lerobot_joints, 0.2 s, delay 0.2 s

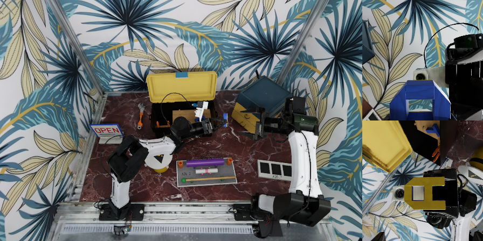R joints -14 73 83 -73 -60 79, 276 -216 332, 41 80 -44, -81 10 -57, 78. L joints -46 111 67 60 33 -65, 307 -150 290, 15 -96 22, -56 10 82, 44. Camera -146 11 974, 56 2 -83, 0 -100 -2
{"right_j1.pos": -13.7, "right_j2.pos": 72.7, "right_j3.pos": 82.8, "right_j4.pos": -72.9, "right_j5.pos": -60.4, "right_j6.pos": 79.3, "right_grip.pos": 83, "left_j1.pos": -46.3, "left_j2.pos": 111.3, "left_j3.pos": 66.6, "left_j4.pos": 60.2, "left_j5.pos": 33.5, "left_j6.pos": -64.8, "left_grip.pos": 46}

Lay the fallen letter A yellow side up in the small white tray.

{"right_j1.pos": -5.8, "right_j2.pos": 73.0, "right_j3.pos": 78.9, "right_j4.pos": -58.9, "right_j5.pos": -57.1, "right_j6.pos": 91.4, "right_grip.pos": 84, "left_j1.pos": -46.3, "left_j2.pos": 111.3, "left_j3.pos": 66.6, "left_j4.pos": 60.2, "left_j5.pos": 33.5, "left_j6.pos": -64.8, "left_grip.pos": 39}
